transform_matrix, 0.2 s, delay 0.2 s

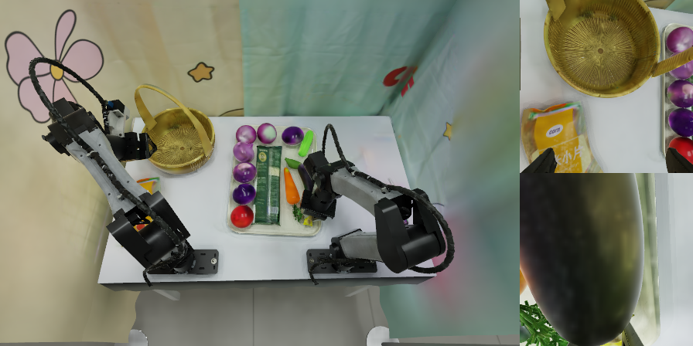R 135 -149 30, -10 14 -99, -28 -95 -11, 25. L 239 330 245, 50 -22 -84, -1 -97 25, 85. Camera -199 30 902, 49 -2 -87, -1 -100 2
right matrix: 0.954 -0.284 -0.098 0.135 -0.269 -0.953 0.138 -0.149 -0.133 -0.105 -0.986 0.030; gripper: 0.025
left matrix: 0.868 -0.012 0.496 0.239 0.115 -0.968 -0.224 0.330 0.483 0.252 -0.839 0.245; gripper: 0.085

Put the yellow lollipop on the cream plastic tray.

right matrix: 0.956 -0.273 -0.108 0.132 -0.260 -0.958 0.118 -0.156 -0.136 -0.085 -0.987 0.043; gripper: 0.040
left matrix: 0.868 -0.012 0.497 0.239 0.115 -0.968 -0.224 0.330 0.484 0.251 -0.838 0.245; gripper: 0.084
